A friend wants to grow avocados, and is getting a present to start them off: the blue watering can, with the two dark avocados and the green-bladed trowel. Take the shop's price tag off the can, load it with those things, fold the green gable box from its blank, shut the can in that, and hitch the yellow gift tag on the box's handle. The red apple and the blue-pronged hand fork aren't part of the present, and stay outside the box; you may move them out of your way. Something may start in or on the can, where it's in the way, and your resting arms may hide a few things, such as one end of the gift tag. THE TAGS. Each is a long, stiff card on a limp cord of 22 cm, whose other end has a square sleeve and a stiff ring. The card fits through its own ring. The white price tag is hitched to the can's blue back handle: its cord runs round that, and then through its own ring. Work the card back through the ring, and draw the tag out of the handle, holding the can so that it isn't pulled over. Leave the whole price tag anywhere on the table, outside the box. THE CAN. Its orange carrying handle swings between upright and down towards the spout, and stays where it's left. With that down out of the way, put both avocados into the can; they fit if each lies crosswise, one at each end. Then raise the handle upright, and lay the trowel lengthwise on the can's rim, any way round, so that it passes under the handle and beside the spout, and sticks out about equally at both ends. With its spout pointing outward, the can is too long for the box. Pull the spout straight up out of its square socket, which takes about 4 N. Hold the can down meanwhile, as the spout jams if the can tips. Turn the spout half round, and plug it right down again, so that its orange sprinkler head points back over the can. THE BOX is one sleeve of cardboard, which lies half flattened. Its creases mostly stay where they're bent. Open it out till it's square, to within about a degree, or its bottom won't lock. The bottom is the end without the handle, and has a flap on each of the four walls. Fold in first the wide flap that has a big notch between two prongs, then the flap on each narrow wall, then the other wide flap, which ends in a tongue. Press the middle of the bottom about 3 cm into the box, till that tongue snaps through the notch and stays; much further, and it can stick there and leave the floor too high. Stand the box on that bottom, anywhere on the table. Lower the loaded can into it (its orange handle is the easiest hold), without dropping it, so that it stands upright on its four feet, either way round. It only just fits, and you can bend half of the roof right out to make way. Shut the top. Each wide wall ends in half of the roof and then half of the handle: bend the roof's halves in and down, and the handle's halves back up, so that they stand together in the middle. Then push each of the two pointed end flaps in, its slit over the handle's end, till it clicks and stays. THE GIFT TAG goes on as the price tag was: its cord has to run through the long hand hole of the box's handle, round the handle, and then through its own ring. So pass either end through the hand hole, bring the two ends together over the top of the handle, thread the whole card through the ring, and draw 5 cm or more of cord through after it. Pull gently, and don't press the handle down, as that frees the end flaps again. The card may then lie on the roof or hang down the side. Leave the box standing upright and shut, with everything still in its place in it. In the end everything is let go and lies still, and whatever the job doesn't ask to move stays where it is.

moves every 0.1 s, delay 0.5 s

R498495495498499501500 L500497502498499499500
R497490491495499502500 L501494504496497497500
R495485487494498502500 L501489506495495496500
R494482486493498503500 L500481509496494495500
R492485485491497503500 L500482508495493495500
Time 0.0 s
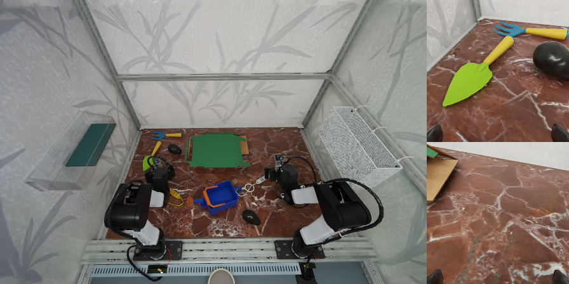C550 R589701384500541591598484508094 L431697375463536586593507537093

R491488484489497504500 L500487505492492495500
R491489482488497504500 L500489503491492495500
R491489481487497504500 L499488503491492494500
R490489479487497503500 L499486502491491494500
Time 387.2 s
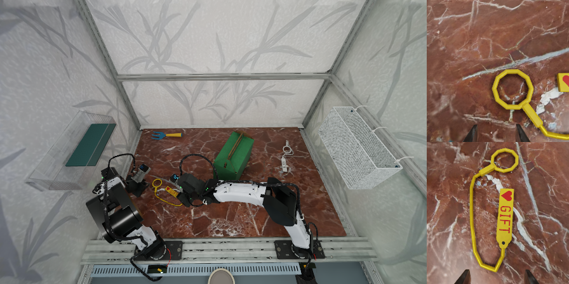C550 R463700339441575530550505587046 L419703357529577557583509445032

R484497526510508505500 L506500496499501497500
R483496525510508505500 L506500496
R484497526510508505500 L506500496
R485494527510508505500 L505500497
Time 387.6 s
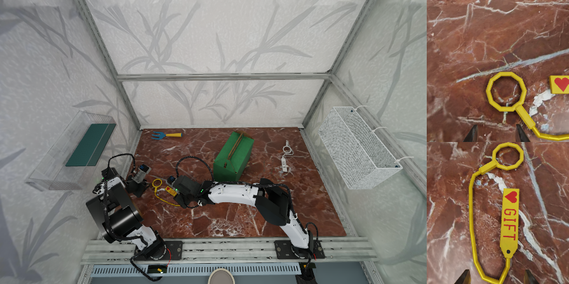C550 R460704340442576530551505586046 L421703356533576556583506444032

R487493527510508505500 L505500497
R488490527510508505500 L505500497
R489490526510508505500 L505500497
R490491526510508505500 L504500497
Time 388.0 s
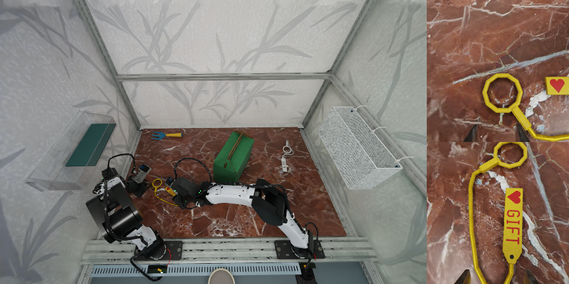C550 R458707339443576530551505586046 L421703356534575556582504444032

R491492526510508505500 L504500497
R491493525510507505500 L505500497
R491493525510507505500 L505500497
R491493525510507505500 L505500497
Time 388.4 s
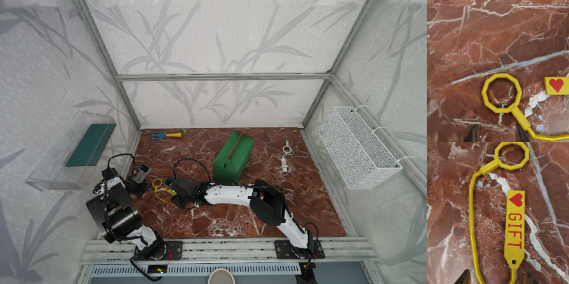C550 R457707340443576530551505586046 L422703356535575556582504444032

R491493525510507505500 L504500497
R491493525510507504500 L504500497
R492493524509507504500 L504500497
R494492520507506504500 L505500497
R494489519507505504500 L505500497
R494488518507505504500 L504500497
R495489518506505504500 L503500498
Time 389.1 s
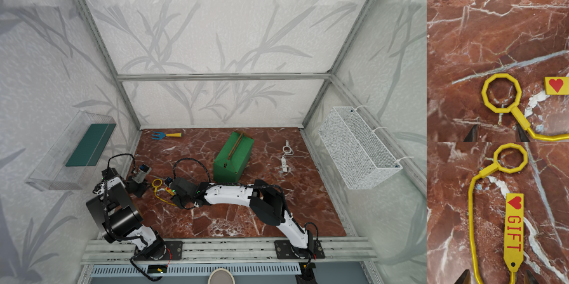C550 R457707340442575532552504585046 L422703356535575556582504443032

R495489517506505504500 L503500498
R495489517506505504500 L503500498
R495489517506505504500 L503500498
R495489517506504504500 L503500498
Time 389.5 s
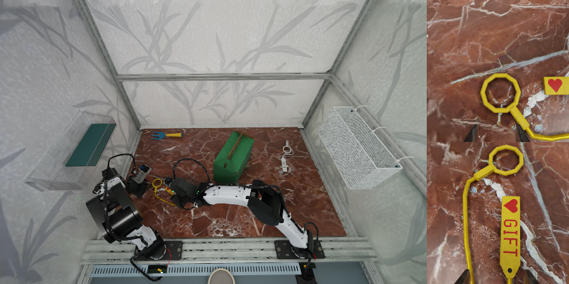C550 R456708342443575534553502585046 L422703356535575556582504443032

R495489517506504504500 L503500498
R495490517506504504500 L503500498
R495489516506505504500 L502500499
R495490516506505504500
R495490516506505504500
R495490516506504504500
R495490516506504504500
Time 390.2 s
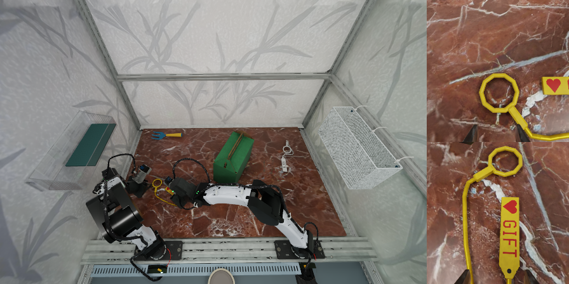C550 R456708342443575534553502585046 L422703355536575555582503443032

R496490516506504503500
R496491516506504503500
R496491516505504503500
R496491516505504503500
R496491516505504503500
R496491516505504503500
R496491515505504503500
R496492513505504503500
R497494510504503502500
R498496508503503502500
R499497507503502501500
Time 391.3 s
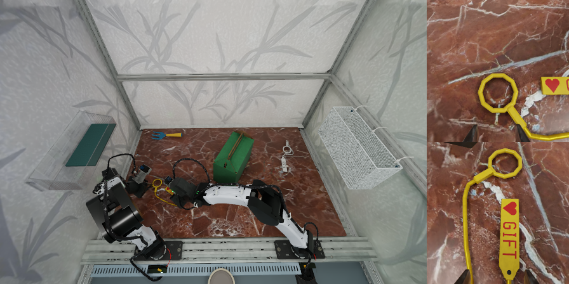C550 R456707342442574535553502585046 L422703355536575555582503443032

R499497507503502501500
R499497507503502501500
R499497507502502501500
R499497506502502501500
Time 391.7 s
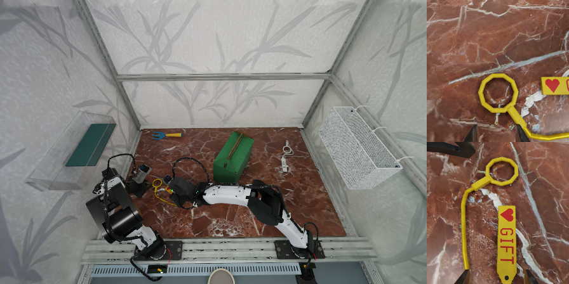C550 R455706343442572537555501584046 L422703355536575555582503443032

R498497506502502502500 L503502499500491500500
R499498506502502501500 L505504498501483499500
R499498506502501501500 L505504499502477500500
R499498506 L499503505502473502500
R499498506 L493502509502470503500
R499498506502502501500 L490502510502468503500
R499503508504502504500 L488502510503466503500
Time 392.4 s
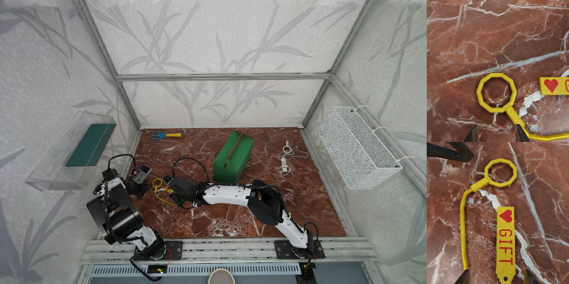C550 R455705344442572538555501584046 L424703354535575556584501446032

R499507511506502506500 L487501510503465503500
R501515510505502505500 L485504510504469503500
R503520508504501503500 L482505511504472503500
R501514508503501502500 L481503511505478504500
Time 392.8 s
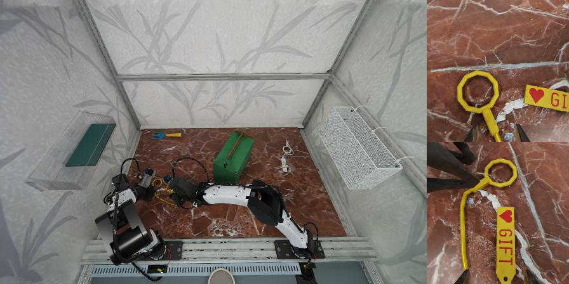C550 R455705344442572538555501584046 L429705351524574562593500464032

R501513506 L482502512505485504500
R502512505 L483501512505489505500
R503514504 L484503511504492505500
R504514504 L486502510504494505500
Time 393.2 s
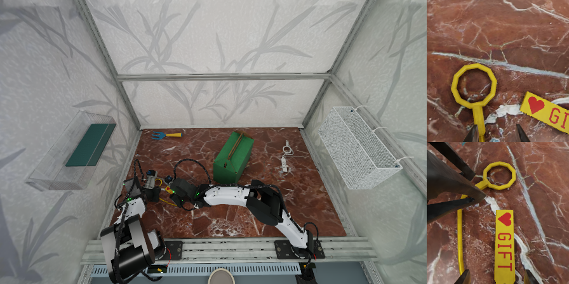C550 R454708345439569540555501583046 L431709350509575565599499487032

R505515504 L488502510504495505500
R505515504 L489503510504496505500
R505516504 L489504509504496505500
R505515503 L489502509504496505500
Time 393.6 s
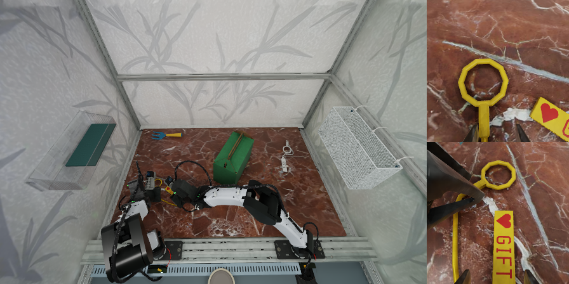C550 R453710346438567541555501583046 L430711351502575566600498499032

R506512503 L489498509504496505500
R506509503 L489497509504496505500
R505507503 L490497508503496504500
R505507504 L490498507503496504500
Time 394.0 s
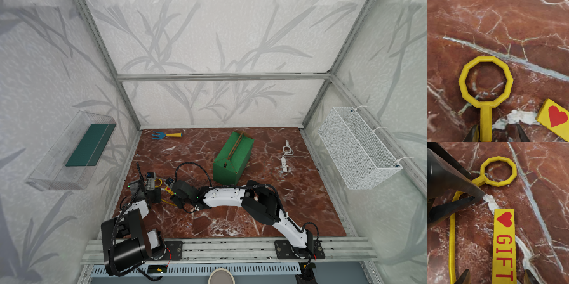C550 R453713346437567541555501583046 L429714351501575566600498500032

R505507504 L490497507503497504500
R506507503 L490497507502497504500
R506507503 L490497507502497504500
R506507503 L491498507502497504500
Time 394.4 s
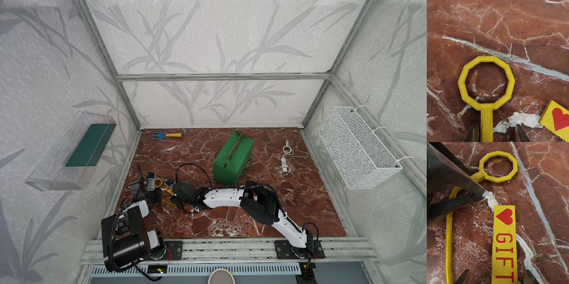C550 R453714346438567541555501583046 L429715351500574567600499500032

R506507503 L491498507502497504500
R506507503 L490497507502496504500
R505506503 L490497507503496504500
R503503503 L490497507503496504500
R501501502 L490497507503497504500
L490497507502497504500
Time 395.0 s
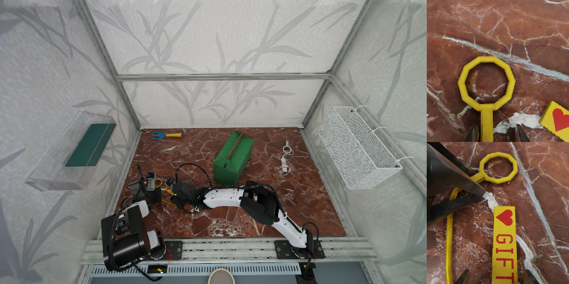C550 R453714346437567541555501583046 L429715351500574567600499501032

L490497507502497504500
L491497507502497504500
L491497507502497504500
L490497507502496504500
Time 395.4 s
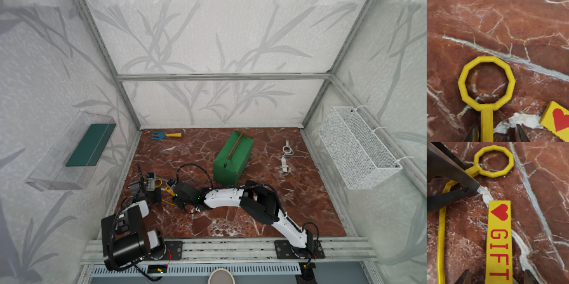C550 R455716346438567541556500583046 L429715351500574567600499501032

L490497507502496504500
L490497507502497504500
L490497507502497504500
L490497507502497504500
L490497507502496504500
L490497507502496504500
L491497506502497504500
L492497506502497504500
L492497506502497503500
L492497506502497503500
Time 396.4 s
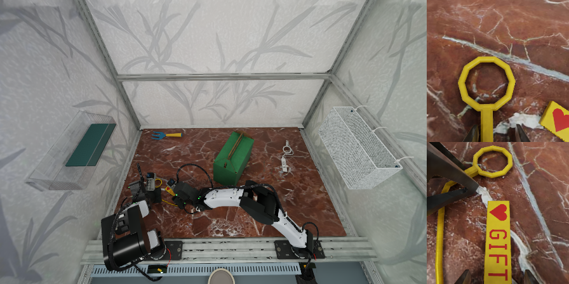C550 R455716347438567542556500583046 L429715351500574567600499501032

L493497506502498503500
L493497506502498503500
R500500500500500500492 L493497506502497503492
R500500500500500500492 L493497506502497503492
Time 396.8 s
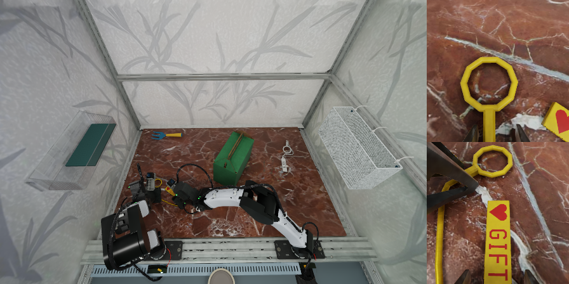C550 R455716347439567542556500583046 L429715352499574567600500501032

R500500500500500500484 L493497506502498503484
R500499500500500500484 L493497506502498503484
R500500500500500500484 L493497506502498503487
R500500500500500500484 L493497505502498503491
R500500500500500500485 L493496505502498503492
R500500500500500500486 L494497505502498503495
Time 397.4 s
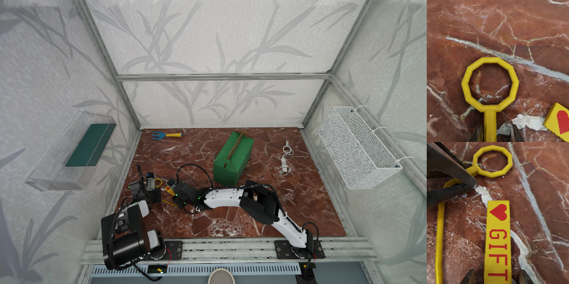C550 R455716347439567542556500583036 L428715352499574567600500502022

R500500500500500500492 L494497505502498503495
R500500500500500500492 L493496505502498503491
R499499500500500500492 L493496505502498503491
L493496505502498503491
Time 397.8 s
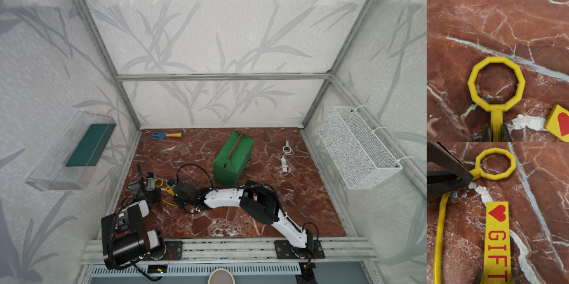C550 R455716347439567542556500583023 L428715352499574567600500502009

L494496506502498503491
L494497505502498503491
L493496505502498503491
L494496505502498503491
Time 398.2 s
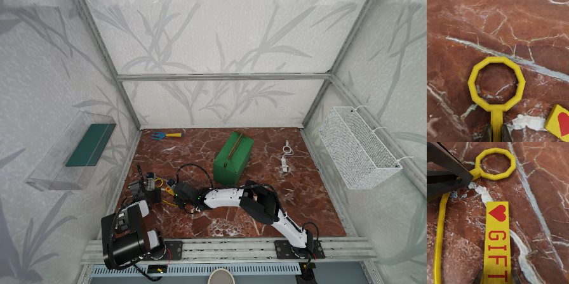C550 R455716347439567542556500583023 L428715352499574567600500502009

L494497505502498503491
L494497505502498503491
L494497505502498502491
L494496505502498502491
L495497505502498502491
L495497505502498502491
L495497505502498502491
L494497505502498502491
L495497505502498502491
R504488501 L498484506502498502491
R508475502 L502473507502498502491
R514462504 L507459509502498502491
R520448505 L509452511502498502491
R525436508 L514454508498497499491
R527430508500499504490 L517459504495496495491
R530434506499498505490 L521463502491497489491
R532442504497497505490 L523464502489497485491
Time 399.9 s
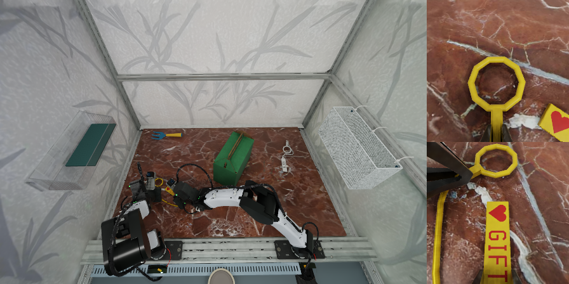C550 R455716347439568542556499583023 L429711352498573568600501501009

R536447503496496505490 L527462503487498481491
R538447503495495506490 L534462504486499477491
R539445503495495506490 L538462503485500475491
R539442502496494507490 L540462502484501474491
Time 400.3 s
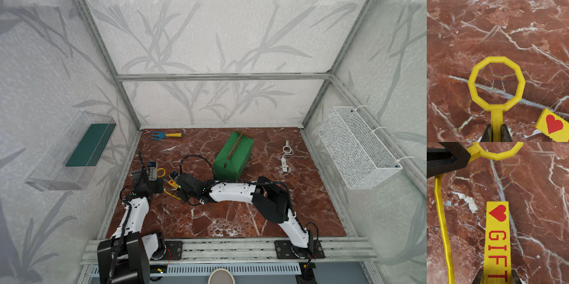C550 R462702351441568543558499582023 L435695357501571570600500499009

R539443500496494507490 L541460502484501474491
R539446498496493507490 L542459502485501473491
R539449497495493506490 L543458502485501473491
R539450497495493506490 L543456502485501473491
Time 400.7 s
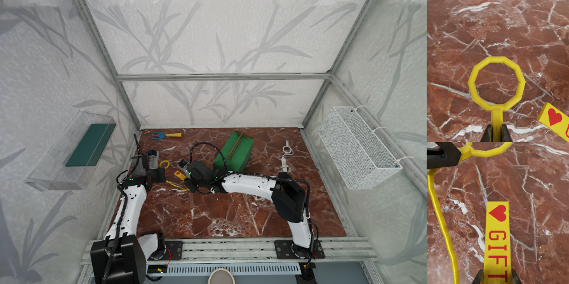C550 R472688355439567541558503581023 L443681361513575564599483499009

R538448497495493506490 L542455503485502473491
R537442498496493508490 L542454503485502473491
R538439498497493509490 L543455503484502473491
R540440496497492509490 L545455503484503473491
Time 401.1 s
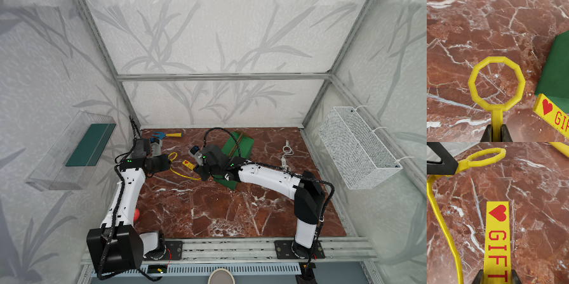C550 R484672361435565539558509581023 L454668365533576555591459501009

R540448495497492508490 L545462504485503474491
R538456494497492507490 L545468504486502476491
R531466490497492506490 L538476503487502480491
R532471490498492506490 L538478506488502480491
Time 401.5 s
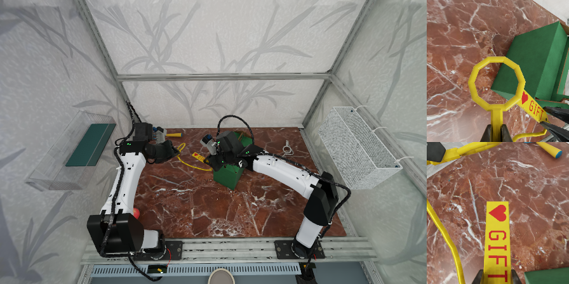C550 R497662365433565535557515581023 L465654369553571546579438504009

R535472491498491507490 L539479510490501480491
R533472492499492507490 L537482511492501482491
R534472493500492508490 L539483514494501481491
R532475491500492508490 L540484516494501481491
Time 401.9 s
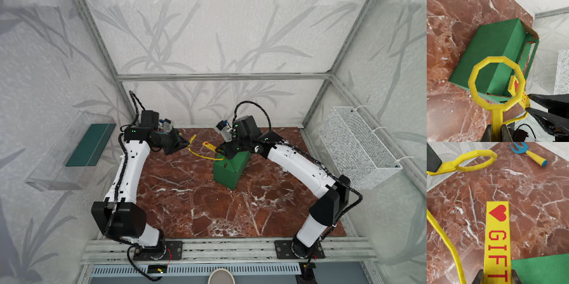C550 R509650371430563533556520581023 L478644371570562537563423510009

R533479491500491508490 L540488517494501481491
R533480492500492508490 L540493517493502481491
R529480492501492508490 L537495517494502482491
R525482491500491508490 L535494517495501483491
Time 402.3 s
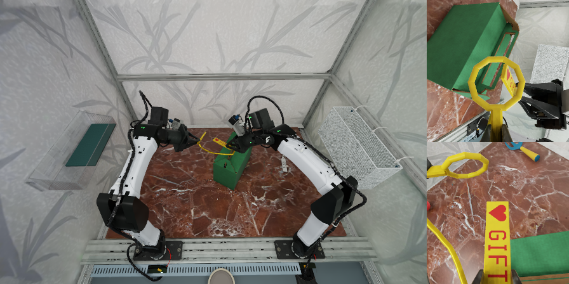C550 R521648374428563529555525580023 L489641373580553529549415519009

R523485491500491508490 L534492516496501483491
R522489493499492507490 L533492515497501484491
R525499495498492506490 L535497516498501487491
R528506498497493505490 L539502518500501490491
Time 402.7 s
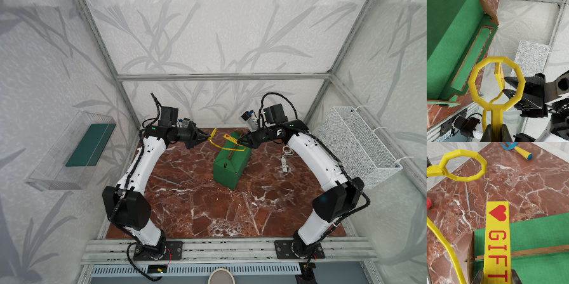C550 R534646378426562528553528580023 L501639377588541525535410525009

R525507497497493505490 L536504517501501493491
R519515495498493505490 L529515516502499496491
R512522493500493506490 L522524515502498497491
R508525491500493506490 L517527514503497498491
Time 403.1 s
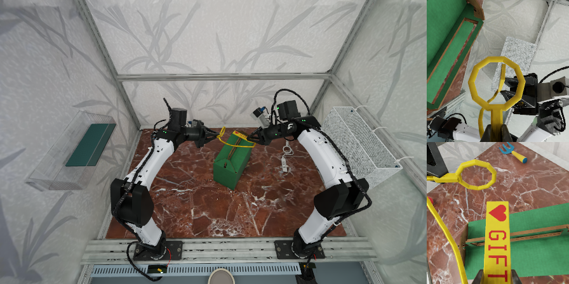C550 R544643380424559527551529581023 L511640380593530522522408531009

R503527491500494506490 L512531512503497498491
R498519493502495506490 L507528511504497499491
R495516493503496507490 L503523509505497498491
R494510492503496507490 L503517509505498498491
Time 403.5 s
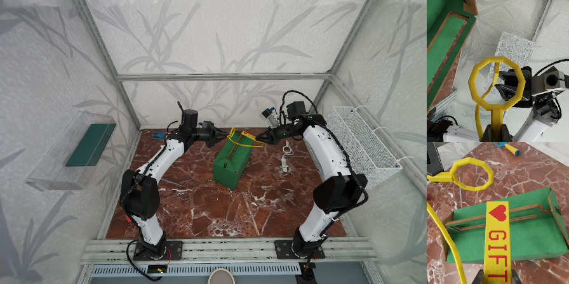C550 R554649384424560525550530581023 L522645383595525519518407533009

R494501492504497506490 L503510508505498498491
R495495492504497506490 L503508508505498499491
R495494492504497506490 L503508507504498499491
R495495490502497506490 L503510506504499499491
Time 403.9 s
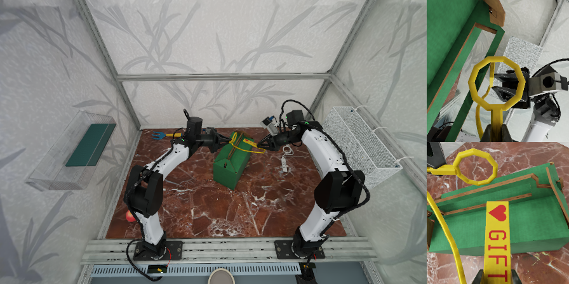C550 R557661383424561522549533581023 L524656384595525519518408534009

R495496489502497506490 L503512506503499499491
R495496488502497506490 L503512505
R495497488502497506490 L502511505
R495494489502497506490 L502510504
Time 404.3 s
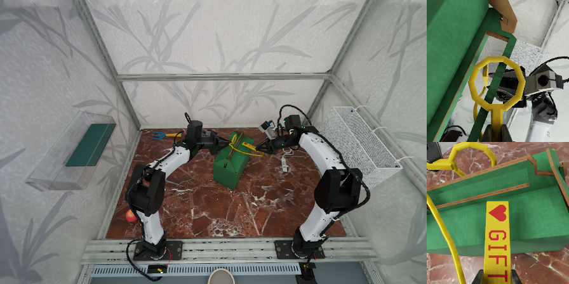C550 R557667384423560522548532581023 L525660385595524520517407533009

R495490489502497506490 L502507505
R495488489502497506490 L502505505
R495488488501497506490 L502504504
R496488487501497506490 L502504504
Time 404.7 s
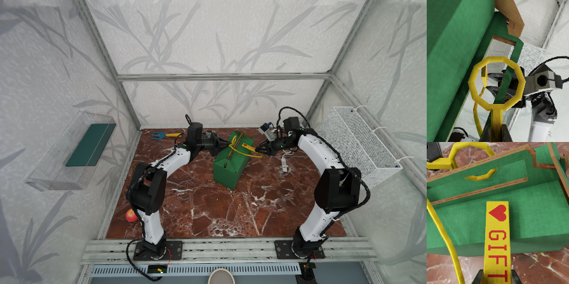C550 R557670384423560522548532581023 L525662385595524520517407532009

R495488487500497506490 L502504504
R495488487500497506490 L502504504
R495488487500497506490 L502504504
R495488487500497506490 L502504504
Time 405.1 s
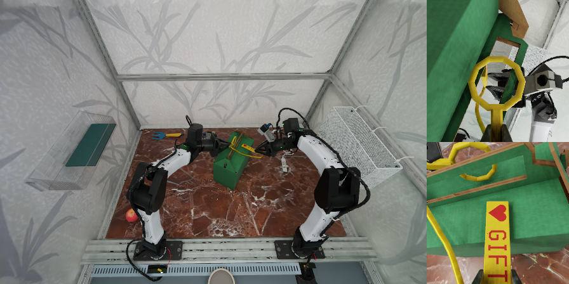C550 R556671384423560522548531582023 L525664385595523520516406531009

R496488487500497506490 L502504503
R496489488500497506490 L501503502
R497491491500498504490
R497494493500499503490
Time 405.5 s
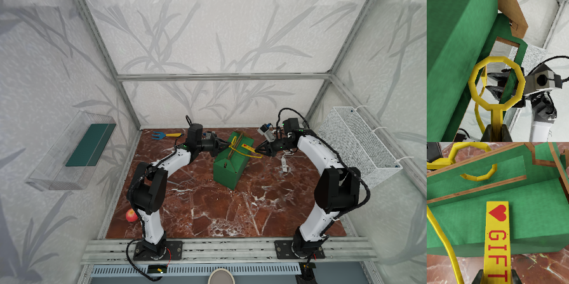C550 R556671384423560522548531582023 L525664385595523520516406531009

R497496493499499503490
R497495493499499503490
R497495494500499503490
R498494495
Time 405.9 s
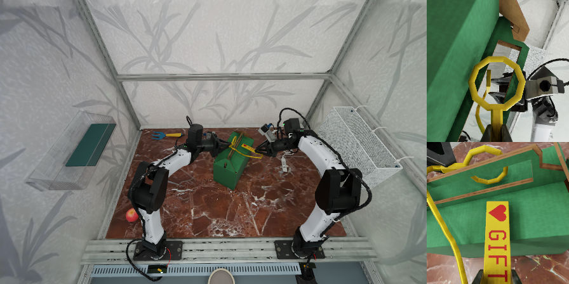C550 R556669383421558522546532583023 L525665386595523521516406530009

R498495495
R498494495
R498494495
R498494495
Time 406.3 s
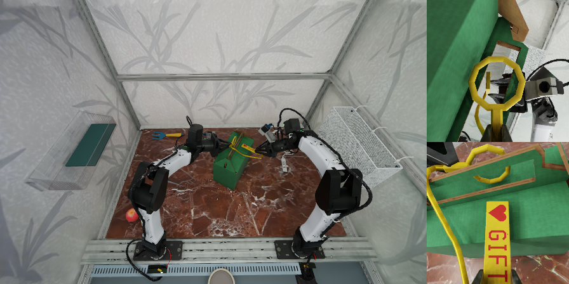C550 R556669383421557521546532583023 L525665386595523521516406530009

R498494495
R498494495
R498495496
R498497498
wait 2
